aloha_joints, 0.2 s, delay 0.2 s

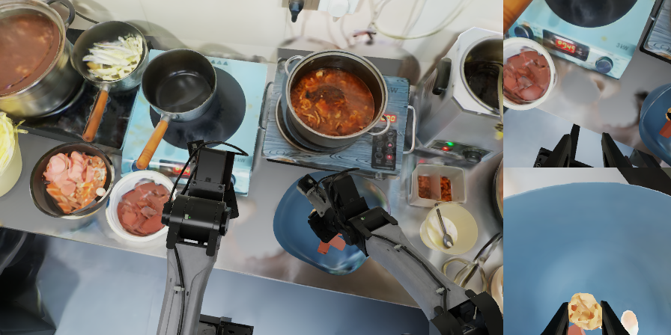R joints 34 103 66 -31 -6 -15, 317 13 54, 23 29 -93, 77 -64 -1, 32. L joints -1 74 84 -79 -8 -21, 265 255 250, 33 15 -93, 37 -93 -1, 31. Camera 89 139 1018, 32 5 -95, 17 -99 0
[-0.011, 1.294, 1.465, -1.387, -0.134, -0.363, 0.34, 0.596, 1.804, 1.152, -0.541, -0.097, -0.257, 0.35]

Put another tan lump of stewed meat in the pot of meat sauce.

[-0.011, 1.294, 1.465, -1.387, -0.134, -0.363, 0.34, 0.591, 1.713, 1.269, -0.733, -0.100, -0.259, 0.32]
